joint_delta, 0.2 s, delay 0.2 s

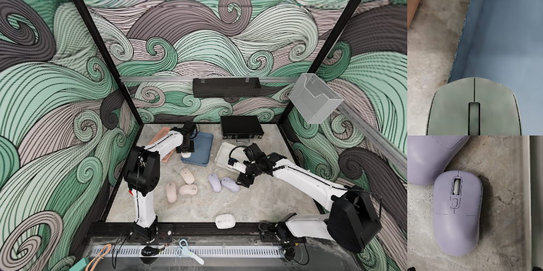R joints 29 82 53 -47 -13 -34, 237 -136 107, 13 32 -94, 89 -45 -4, 81. L joints -21 115 89 -50 -9 -25, 415 169 94, 29 5 -95, 9 -100 -2, 60. Camera -60 56 796, 65 0 -76, 0 -100 0

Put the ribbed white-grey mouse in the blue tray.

R534473460524525541501 L488525543506506527495
